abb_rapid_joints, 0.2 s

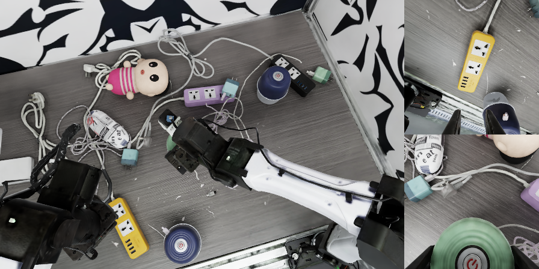R joints 43 101 68 -20 6 6, 348 -10 106, 51 33 -79, 56 -83 2, 79. L joints -29 79 74 -85 2 -62, 189 198 174, -3 -1 -100, 56 -83 -1, 28. Camera 147 -4 772, 30 -9 -95, -26 -96 1
T_ROB_R: MoveAbsJ [43.1,100.8,68.0,-20.3,6.3,5.7], vmax, fine, tool0;
T_ROB_R: g_MoveTo 79.4;
T_ROB_L: MoveAbsJ [-28.5,79.2,73.7,-84.6,1.6,-61.7], vmax, fine, tool0;
T_ROB_L: g_MoveTo 27.5;

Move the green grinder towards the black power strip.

T_ROB_R: MoveAbsJ [45.7,95.5,68.0,-22.6,18.5,19.4], vmax, fine, tool0;
T_ROB_R: g_MoveTo 38.9;
T_ROB_L: g_MoveTo 27.8;
